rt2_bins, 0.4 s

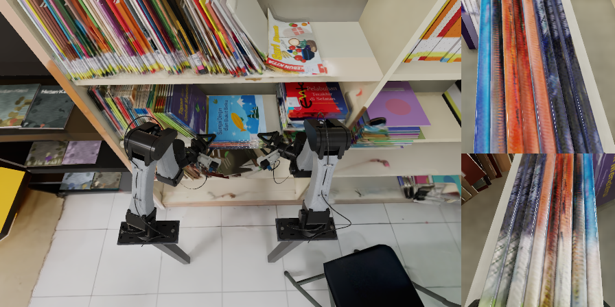R 355 -143 33, 55 81 -18, 13 13 98, 71. L 355 57 33, 65 -74 -18, -11 14 -98, 71. Camera -199 -5 896, 50 -1 -87, -2 -100 0

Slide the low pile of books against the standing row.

0 130 149 131 131 126 125 87 127 149 129 125 129 128 90
